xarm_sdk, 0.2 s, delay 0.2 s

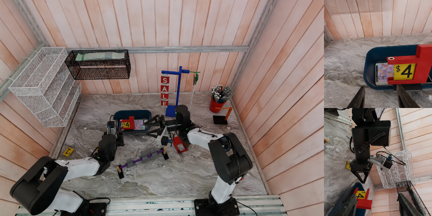R 305 8 230, -9 99 -7, 30 9 95, 60. L 366 188 132, 95 2 -30, 1 -100 -4, 46. Camera -114 -51 893, 64 -2 -77, -3 -100 0
right.set_servo_cartesian([304.6, 7.7, 229.6, 94.2, -17.6, -176.0])
right.set_gripper_position(558)
left.set_servo_cartesian([366.4, 188.0, 132.3, -171.5, -72.4, -7.5])
left.set_gripper_position(430)

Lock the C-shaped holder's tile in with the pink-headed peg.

right.set_gripper_position(560)
left.set_servo_cartesian([359.9, 191.1, 126.7, -171.7, -71.6, -6.5])
left.set_gripper_position(429)
